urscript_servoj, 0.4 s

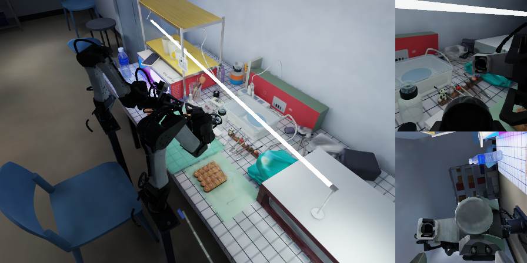R joints 14 95 31 72 -73 109, 280 -77 219, 6 100 4, -19 5 -98, 55. L joints -53 92 27 67 -8 -4, 279 -13 204, 72 -70 3, -70 -71 8, 38. Camera -133 -806 907, 39 60 -70, 84 -55 -1
servoj([0.2363, 1.6528, 0.5409, 1.2503, -1.2688, 1.8991]) # right
rq_move(105) # right
servoj([-0.9180, 1.6061, 0.4649, 1.1690, -0.1408, -0.0743]) # left
rq_move(151) # left

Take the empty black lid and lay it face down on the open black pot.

servoj([0.2463, 1.6560, 0.5414, 1.2474, -1.2607, 1.9071]) # right
rq_move(104) # right
servoj([-0.9195, 1.5951, 0.4570, 1.2193, -0.1506, -0.0829]) # left
rq_move(166) # left
